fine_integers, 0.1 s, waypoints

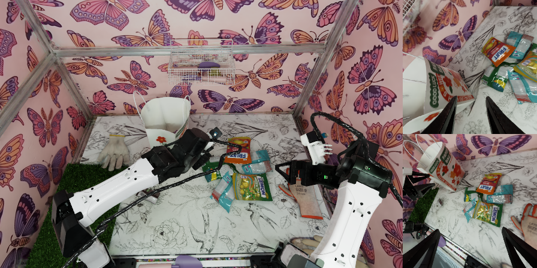R 223 -303 315, 59 52 -62, 30 -85 -42, 94. L 338 -30 270, 74 -28 -61, -62 -62 -47, 45. Camera -112 -30 898, 63 -1 -78, -2 -100 0
22254,-30306,31457,-24263,-1822,-9473,9380,33828,-3023,26993,-23862,13007,-13288,4501

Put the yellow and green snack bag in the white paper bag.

22196,-30193,31499,-24298,-1784,-9505,9380,31146,-6517,25249,-21444,14369,-14115,4534
